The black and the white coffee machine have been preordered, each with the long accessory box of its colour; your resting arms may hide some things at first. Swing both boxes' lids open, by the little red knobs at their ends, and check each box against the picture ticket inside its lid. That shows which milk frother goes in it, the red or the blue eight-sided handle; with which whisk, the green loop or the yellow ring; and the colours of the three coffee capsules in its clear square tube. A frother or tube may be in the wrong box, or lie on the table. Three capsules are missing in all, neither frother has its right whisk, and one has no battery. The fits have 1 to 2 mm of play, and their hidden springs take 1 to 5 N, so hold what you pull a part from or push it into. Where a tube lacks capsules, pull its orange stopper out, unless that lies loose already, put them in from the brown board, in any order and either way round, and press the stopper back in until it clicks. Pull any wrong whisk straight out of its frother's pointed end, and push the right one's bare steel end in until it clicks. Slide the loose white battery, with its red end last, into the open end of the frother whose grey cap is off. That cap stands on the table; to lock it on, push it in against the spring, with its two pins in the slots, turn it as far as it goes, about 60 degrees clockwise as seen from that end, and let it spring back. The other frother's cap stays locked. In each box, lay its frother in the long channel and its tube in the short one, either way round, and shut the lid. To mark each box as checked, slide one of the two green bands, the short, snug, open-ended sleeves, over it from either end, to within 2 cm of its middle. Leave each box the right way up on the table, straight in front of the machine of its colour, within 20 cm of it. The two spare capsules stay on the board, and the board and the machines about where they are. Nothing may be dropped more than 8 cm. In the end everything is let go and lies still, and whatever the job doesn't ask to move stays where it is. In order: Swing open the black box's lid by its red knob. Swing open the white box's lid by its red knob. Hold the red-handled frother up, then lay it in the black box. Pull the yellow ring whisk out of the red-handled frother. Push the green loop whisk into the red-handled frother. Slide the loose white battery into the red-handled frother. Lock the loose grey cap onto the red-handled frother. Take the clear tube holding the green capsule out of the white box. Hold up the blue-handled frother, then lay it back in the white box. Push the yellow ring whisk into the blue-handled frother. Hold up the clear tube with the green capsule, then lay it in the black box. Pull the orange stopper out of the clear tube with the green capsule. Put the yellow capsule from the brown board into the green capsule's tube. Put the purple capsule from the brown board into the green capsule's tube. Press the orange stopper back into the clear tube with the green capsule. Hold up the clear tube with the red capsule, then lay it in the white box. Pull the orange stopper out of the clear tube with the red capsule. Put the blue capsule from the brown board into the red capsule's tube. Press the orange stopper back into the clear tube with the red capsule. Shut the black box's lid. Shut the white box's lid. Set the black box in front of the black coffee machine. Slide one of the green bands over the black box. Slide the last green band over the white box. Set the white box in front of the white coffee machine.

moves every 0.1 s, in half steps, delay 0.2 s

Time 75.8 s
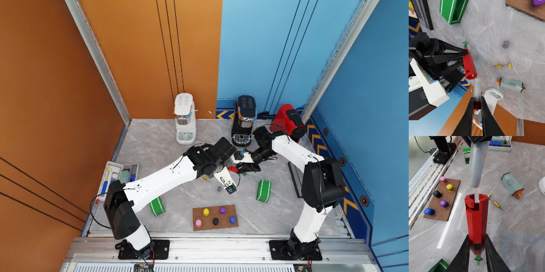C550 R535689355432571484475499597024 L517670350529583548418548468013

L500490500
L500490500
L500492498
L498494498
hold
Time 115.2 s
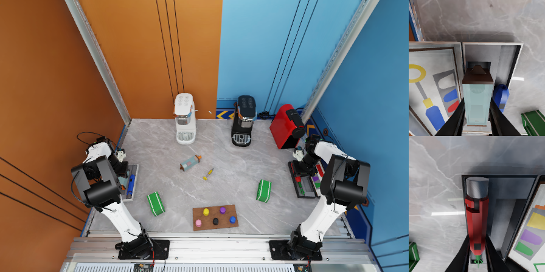C550 R617713361500600498600500498024 L396709359501600502600499507037

R499500496 L572406482500538500490
R499500496 L572414482500536500490
R499500496 L580430483502532500490
R499500496 L584446480502526500490
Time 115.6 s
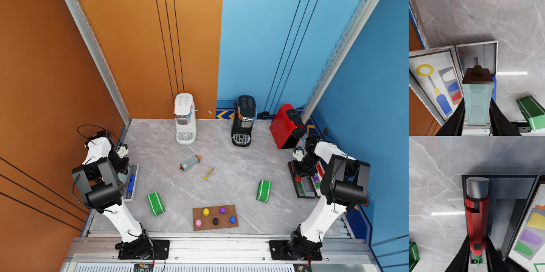C550 R617713361500600498600500498024 L403701359501600501600499491037

R499500496 L594458479502526500490
R499500496 L577466477500520500490
R499500496500500500490 L575468478502518500490
R499500496 L577470477502518500490
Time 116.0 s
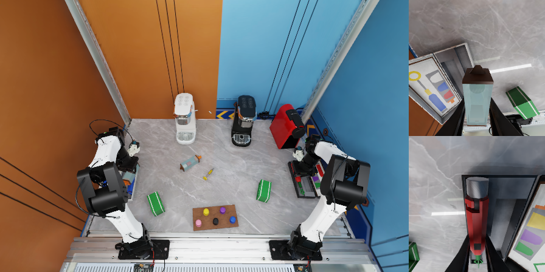C550 R617713361500600498600500498024 L415698358501600500597499476037

R499500496 L592470477502520500490
R499500496 L574466484504516499490
R499500496 L572466484506514499490
R499500496 L576470480504514499490
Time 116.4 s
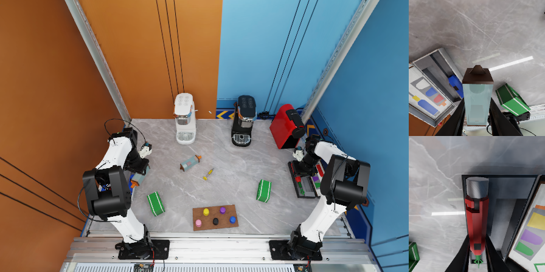C550 R617713361500600498600500498024 L427698356501600499593499463037

R499500496 L589472475504516499490
R499500496 L574470482504514499490
R499500496 L568470483506512499490
R499500496 L570470483506512499490
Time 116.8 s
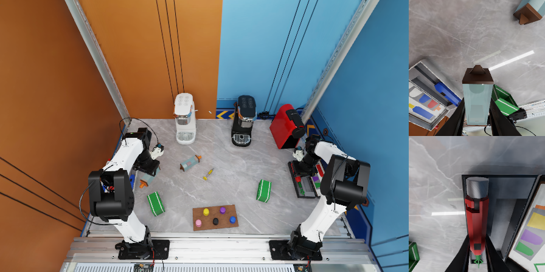C550 R617713361500600498600500498024 L440698355501600499588499453037

R499498496 L584470480506516497490
R499498496 L570470483506512497490
R499498496 L568470483506512497490
R499498496 L572470482506512497490
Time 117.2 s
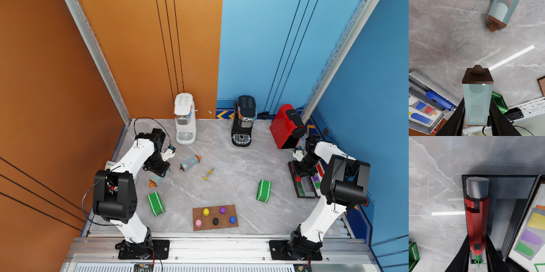C550 R617713361500600498600500498024 L451698353500600499583499444037

R499498496 L588470482506516497490
R499498496 L571468487506514497490
R499498496 L569468491506512497490
R499498496 L574470494504512497490
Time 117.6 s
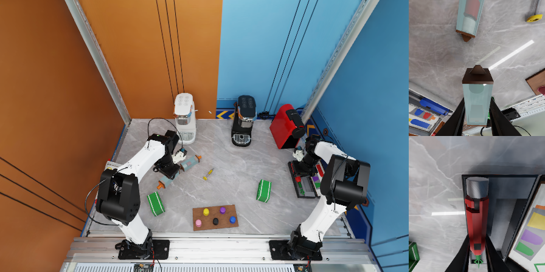C550 R617713361500600498600500498024 L463698350500600499576499435037

R499498496 L588472492502516498490
R499498496 L571476489502514498490
R499498496 L567476487500512498490
R499498494 L568474485500514498490
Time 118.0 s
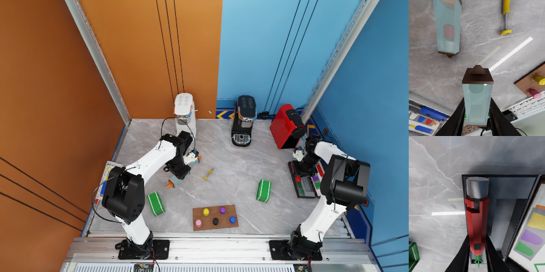C550 R617713361500600498600500498024 L475697351501600501569500428037

R499498496 L585472486502518498490
R499498496 L568474485500514498490
R499498496 L566472481500514498490
R499498494 L570472483500514498490
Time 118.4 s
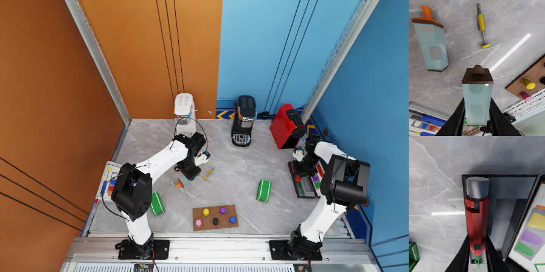C550 R617713361500600498600500498024 L486697350501600501561500421037

R499498494 L582472481500518498490
R499498494 L568474479500514498490
R499498494 L566474479498514500490
R499498494 L566472479498516500490
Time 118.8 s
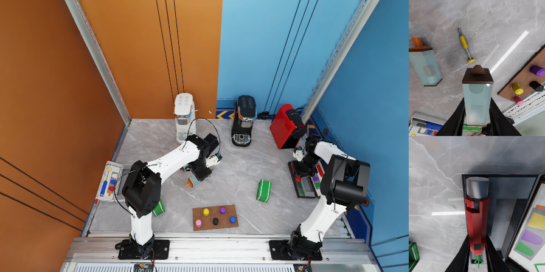C550 R617713361500600498600500498024 L498697349502600502553500415037

R499498494 L580470483498518500490
R499498494 L563472478498516500490
R499498494 L561472474498516500490
R499498494 L561472474496518501490
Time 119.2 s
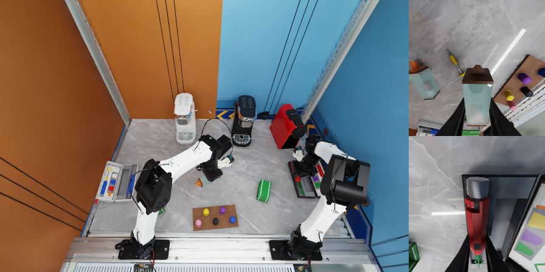C550 R617713361500600498600500498024 L510697348503600502545501410037

R499498494 L575472478498522500490
R499498494 L559474476498518500490
R501496496 L554490471496524503490
R502498498 L550504472497528505490
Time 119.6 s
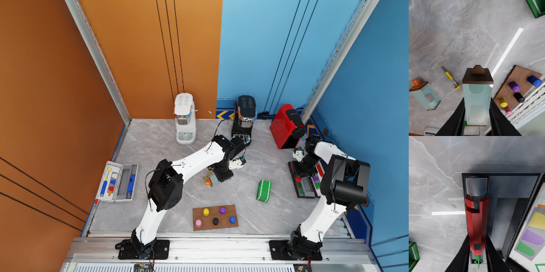C550 R617713361500600498600500498024 L523697347503600502535501406037

R501498496 L559510476498530502490
R501498496 L551528478498532500490
R501498496 L535532480498530500490
R501498496 L526528488500526498490
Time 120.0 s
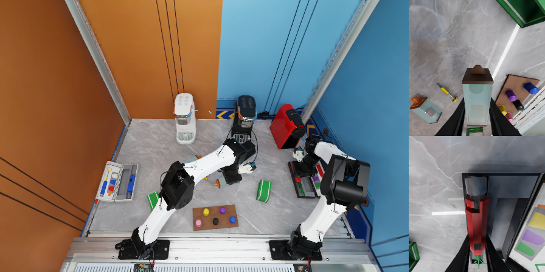C550 R617713361500600498600500498024 L531704345501600500521500402037

R501498496 L523526490502522498490
R501498496 L516516489500516498490
R501498496 L512512488500512498490
R501498496 L510508488500508498490
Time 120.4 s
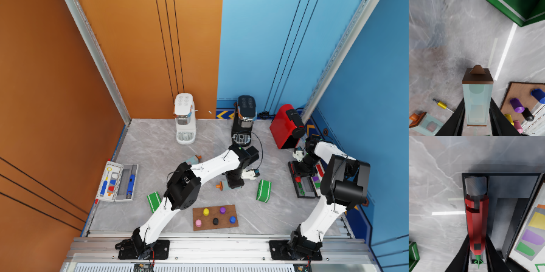C550 R617713361500600498600500498024 L533710345501600500513500401037

R501498496 L506508487
R501498496 L506506487
R501498496 L506504487
R501498496 L508502489
